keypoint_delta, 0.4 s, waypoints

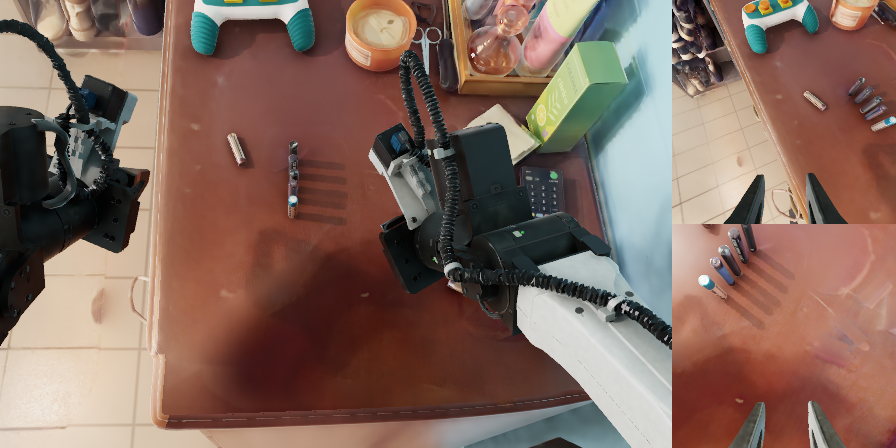R 121 649 269, -23 87 44, 85 -4 52, 31. L -167 610 309, 29 66 69, 93 -1 -38, 30. Camera 732, 7 92 39, 100 -7 0

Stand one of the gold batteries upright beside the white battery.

R525497514535525417510529433 L500500500505500499496500502
